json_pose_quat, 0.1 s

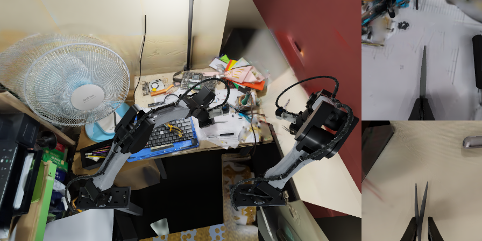R 272 -524 11, 2 -2 -100, 76 -65 3, 16. L 330 -159 13, 7 -54 -84, -100 -9 -3, 5. Camera -122 -22 888, 47 1 -88, -1 -100 -2
{"right": {"position": [0.272, -0.524, 0.011], "rotation": [0.014, 0.908, 0.420, 0.004], "gripper": 0.016}, "left": {"position": [0.330, -0.159, 0.013], "rotation": [0.183, 0.706, -0.648, 0.219], "gripper": 0.005}}

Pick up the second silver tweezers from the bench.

{"right": {"position": [0.270, -0.522, 0.002], "rotation": [0.008, 0.908, 0.420, 0.001], "gripper": 0.009}, "left": {"position": [0.326, -0.153, 0.005], "rotation": [0.177, 0.714, -0.647, 0.201], "gripper": 0.001}}
